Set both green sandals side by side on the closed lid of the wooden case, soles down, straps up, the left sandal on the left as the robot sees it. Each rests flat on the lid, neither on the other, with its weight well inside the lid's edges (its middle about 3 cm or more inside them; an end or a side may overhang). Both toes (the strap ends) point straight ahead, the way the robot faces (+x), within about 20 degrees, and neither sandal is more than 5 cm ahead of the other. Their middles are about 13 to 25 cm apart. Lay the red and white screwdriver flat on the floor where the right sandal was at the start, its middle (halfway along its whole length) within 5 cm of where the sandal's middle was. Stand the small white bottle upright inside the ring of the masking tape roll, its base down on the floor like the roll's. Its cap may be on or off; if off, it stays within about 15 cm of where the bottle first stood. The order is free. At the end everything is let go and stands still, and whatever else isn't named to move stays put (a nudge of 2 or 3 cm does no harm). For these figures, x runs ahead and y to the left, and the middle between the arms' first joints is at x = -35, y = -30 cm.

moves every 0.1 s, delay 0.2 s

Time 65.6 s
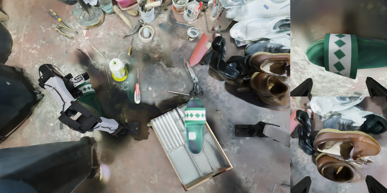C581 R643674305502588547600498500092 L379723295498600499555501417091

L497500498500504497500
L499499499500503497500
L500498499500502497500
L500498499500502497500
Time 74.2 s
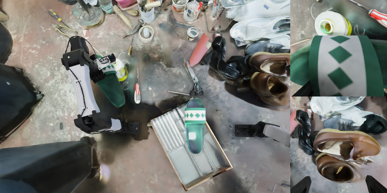C581 R643674305502588547600498500092 L423697313501599510547509412078

L529484478502498502490
L530487476501498502490
L536489474501500502490
L526487478502499502490
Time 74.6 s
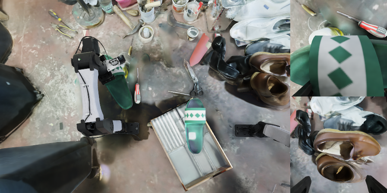C581 R643674305502588547600498500092 L433695311502599512543510410078

L523488476502499503490
L524491474502499503490
L530493470501501503490
L521492476502500503490
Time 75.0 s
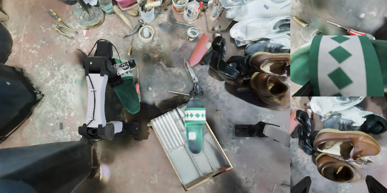C581 R643674305502588547600498500092 L447695305504599510538508408078

L518492476502499503490
L520495475502499503490
L526497470502501503490
L519494476502499502490
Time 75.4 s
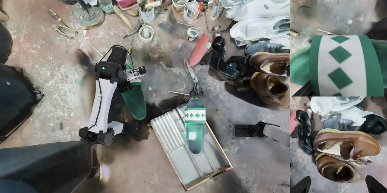C581 R643674305502588547600498500092 L457696299504600507532506405078

L516495478503498502490
L518497477503499502490
L524499472503501503490
L518496479504500501490
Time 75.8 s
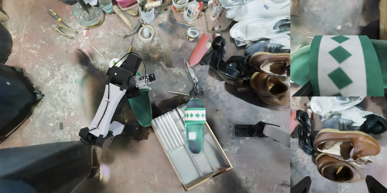C581 R643674305502588547600498500092 L466698293503600505526504404078

L517496482504499501490
L518498481504499501490
L525501477504501501490
L519499483505500500490
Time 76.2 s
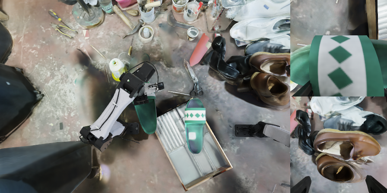C581 R643674305502588547600498500092 L476700284501600501519501402078

L520501486505499499490
L523503486505499499490
L529506482504501499490
L523504488504500499490
